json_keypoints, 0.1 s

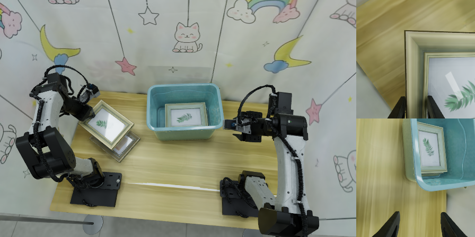R 184 -233 243, 34 50 -79, 92 0 40, 52. L 254 363 139, 23 -22 -95, -53 -85 6, 27. Camera -162 -40 955, 46 3 -89, 7 -100 1
{"right": {"points": [143.0, -293.5, 338.4, 151.0, -233.5, 228.6, 217.3, -233.3, 257.4]}, "left": {"points": [225.5, 388.8, 252.3, 241.4, 342.9, 140.2, 266.0, 382.2, 137.2]}}

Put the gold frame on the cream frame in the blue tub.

{"right": {"points": [143.0, -293.4, 338.4, 151.1, -233.4, 228.7, 217.1, -233.3, 257.3]}, "left": {"points": [206.4, 376.4, 317.8, 233.9, 341.4, 205.9, 242.6, 359.3, 204.2]}}
